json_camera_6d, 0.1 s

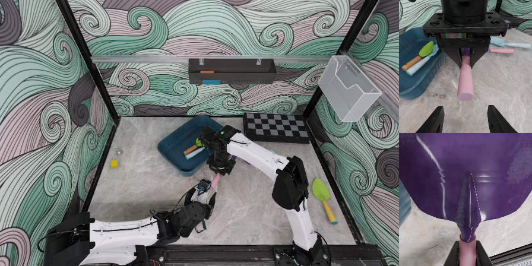R 85 170 852, 1 66 75, 87 37 -33, 20. L 31 228 772, 45 -38 81, 87 37 -32, 54. Camera 884, 0 -65 -76
{"right": {"position": [0.085, 0.170, 0.852], "rotation": [0.495, -0.659, 0.566, 0.869, 0.368, -0.332], "gripper": 0.020}, "left": {"position": [0.031, 0.228, 0.772], "rotation": [0.182, -0.848, -0.497, 0.872, 0.372, -0.317], "gripper": 0.054}}

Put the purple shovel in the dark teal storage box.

{"right": {"position": [0.085, 0.170, 0.852], "rotation": [0.495, -0.659, 0.566, 0.869, 0.368, -0.332], "gripper": 0.000}, "left": {"position": [0.050, 0.212, 0.801], "rotation": [0.194, -0.846, -0.497, 0.867, 0.385, -0.318], "gripper": 0.054}}
